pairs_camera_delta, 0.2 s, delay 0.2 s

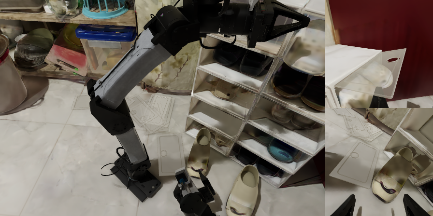R 98 242 717, -6 -46 89, 89 -43 -16, 72. L 255 -158 382, 97 13 -20, -23 71 -67, 0. Camera 786, 0 -67 -74

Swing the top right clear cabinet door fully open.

R: position x=+14 y=+5 z=+3 rotation rx=+0.1 ry=+0.3 rz=+19.4 grip=+13
